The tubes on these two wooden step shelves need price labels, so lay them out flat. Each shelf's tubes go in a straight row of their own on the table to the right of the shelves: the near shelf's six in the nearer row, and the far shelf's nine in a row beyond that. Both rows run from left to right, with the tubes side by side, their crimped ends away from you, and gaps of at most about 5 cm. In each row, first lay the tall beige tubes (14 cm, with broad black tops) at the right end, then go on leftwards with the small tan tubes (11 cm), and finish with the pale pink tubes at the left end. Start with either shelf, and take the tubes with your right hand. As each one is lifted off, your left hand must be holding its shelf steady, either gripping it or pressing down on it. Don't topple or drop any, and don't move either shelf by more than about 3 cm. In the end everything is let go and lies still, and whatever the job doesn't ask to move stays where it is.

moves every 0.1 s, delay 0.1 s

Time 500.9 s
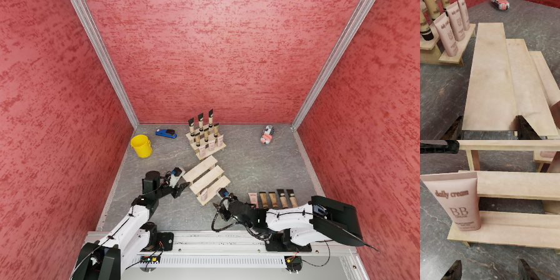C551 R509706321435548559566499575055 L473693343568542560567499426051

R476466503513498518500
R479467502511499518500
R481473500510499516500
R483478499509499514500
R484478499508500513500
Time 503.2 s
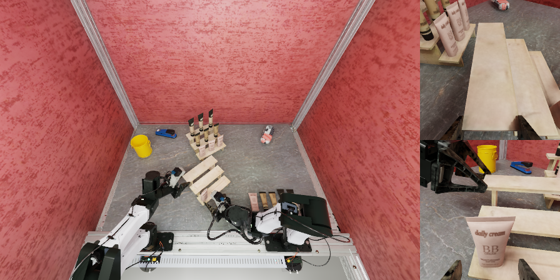C551 R497700321426526562564500577055 L473693343568542560567499426051

R487506512
R490504512
R493503508
R494503506
R496503504
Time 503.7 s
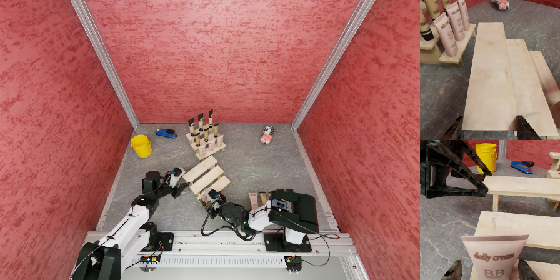C551 R493701324427526563565499576055 L473693343568542560567499426051

R497503503
R498502503
R498502504
R498502504499500501493
R498502504499500501493
R498503502499500500480
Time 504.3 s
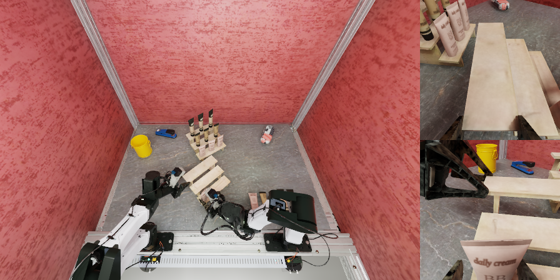C551 R493702325426526563565500576051 L473693343568542560567499426051

R499502501499500500484
R499500500500500501491
R500500500500500500495
R500500500500500500495
R500500500500500500495
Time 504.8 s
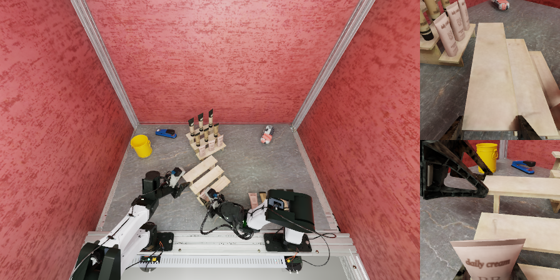C551 R493702325426526562564500576038 L473693343568542560567499426051

R500496500500500500505
R500492500
R502486499
R504481497
R504481497
R503487497
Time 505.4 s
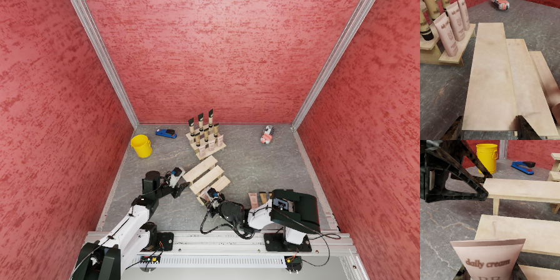C551 R493698325426525562564500576038 L473693343568542560567499426051

R503496498
R503499498
R502497499
R502496499
R502495500
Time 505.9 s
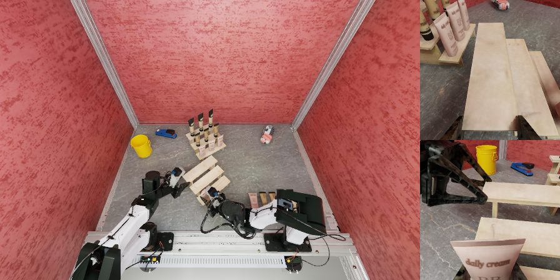C551 R493698325426526562564500576038 L473693343568542560567499426051

R502497500
hold
R502502500
R502502500
R501502500
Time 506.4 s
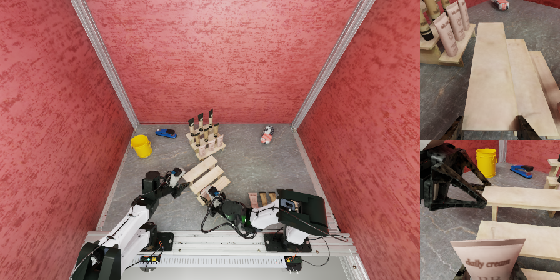C551 R494697325426525563565500576038 L473693343568542560567499426051

hold
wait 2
R507498501497501499500
R515495503494503497500
R522495503488506495500
R525498503482508492500
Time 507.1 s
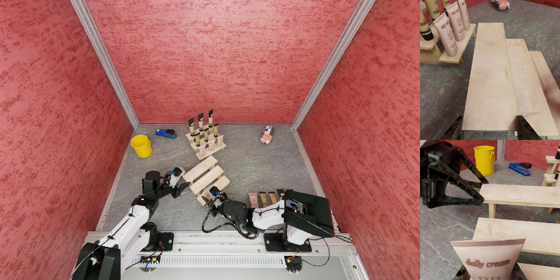C551 R496695325427528563566501575038 L473693343568542560567499426051

R529509503477510488500
R529517503475510486500
R530521500473510485500
R531523497472510484500
R531521496472510485500
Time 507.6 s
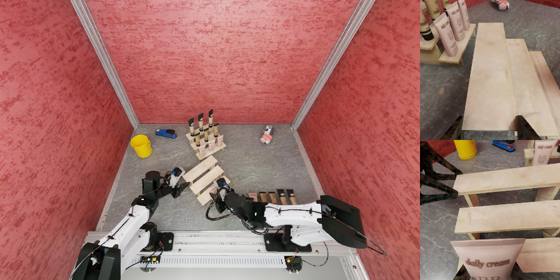C551 R506693327439549562575512565038 L473693343568542560567499426051

R531518495472510486500
R531517494472510486500
R531516493472510487500
R531514491472510487500
R531515490472510487500
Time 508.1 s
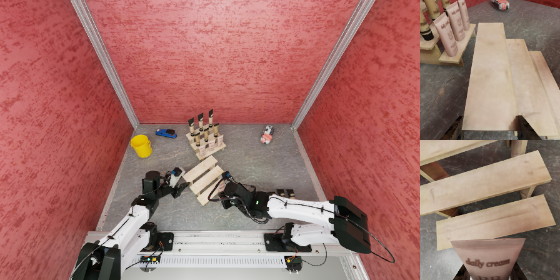C551 R518698327458576549587517547038 L473693343568542560567499426051

R531516489471510487500 L500500500500500500530
R530519489471510487500 L500500500500500500530
R531520488470510486500 L501496502502500500520
R530518487470509487500 L502484509508500499500
R528517487471509487500 L494474504510500499500
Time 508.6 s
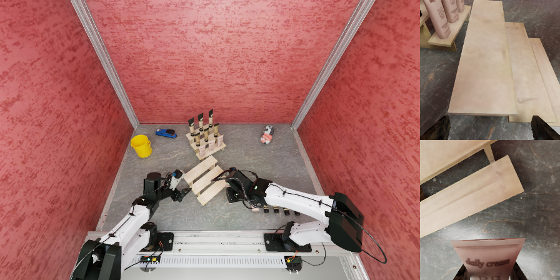C551 R528702328476593528595516528038 L472699340567549556567493426080

R528516486471509488500 L486470497510500499500
R527517485471509488500 L484464504509501499500
R527517485470510488500 L489464511505503499500
R525518484470510488500 L496469525503506498500
R523518484470510488500 L499476533504507497500
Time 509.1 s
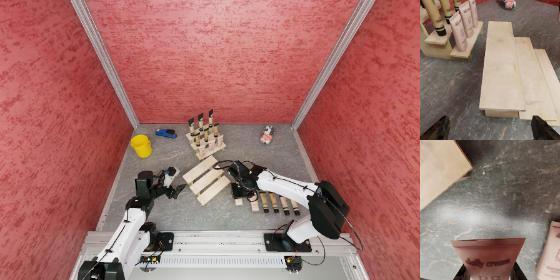C551 R537709328492600501599508510038 L466688343565544562570498428080

R520520484474508490500 L499481539506507496500
R517520484477507492500 L499479544510507495500
R513521484483504494500 L499474549514507495494
R508521487487502496500 L499472552516507494494
R505515488491501498500 L499475552516507495495
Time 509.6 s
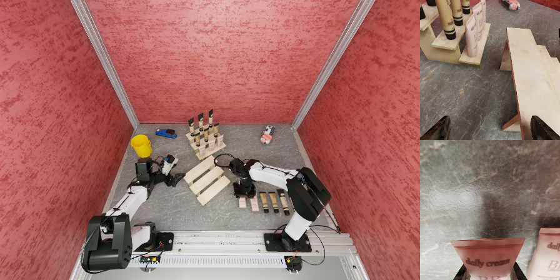C551 R542717327500599483600500501038 L464690358569544557567490426075

R505510489492501498500 L499477551515507495500
R506506488492501498500 L499479551515507495500
R506504489492501498500 L498481551514507495500
R506504488492500497500 L498484550514507495500
R507504488492500497500 L497485549513506495500
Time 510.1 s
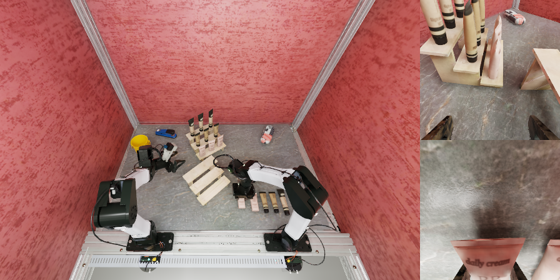C551 R541719327499598482600501501038 L462689377574536557563492423074

R507503488493500497500 L498487548512506494500
R506501491494500498500 L497489546511506494500
R504500494496500498500 L498489533510505495500
R503500496 L499490528509504496500
L499490524508504497500
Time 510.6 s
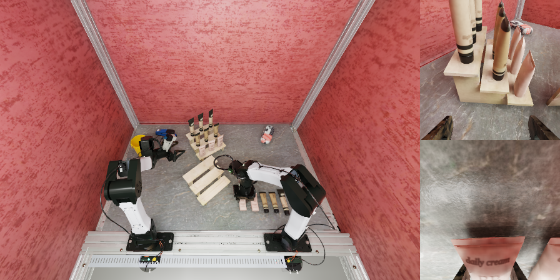C551 R543720324501597476600499500038 L460690391577529556560494420074

L499491526508504497500
L499494523507504497500
R499499502 L499494516506503497500
R499499502 L499495513505503498500
R499499502 L499494512505503498500
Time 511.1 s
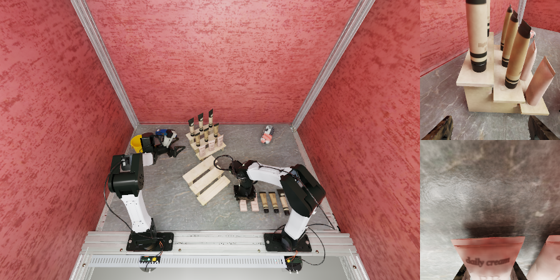C551 R543720324502597475600498500038 L460691398579526556558495419074

R499499502 L498495513506503498500
R499499502 L498497513505503498500
R499499502 L498499512505502498500
R499499502 L498497512505502498500
R499499502 L499495510505502499500
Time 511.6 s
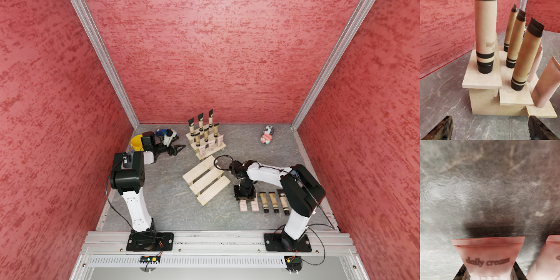C551 R543720324502597475600498500038 L460692401580524555558495418074

L499493508505502499500
L499493506505502499500
L499494505504502499500
L499494505504502499500
L499494505504502499500
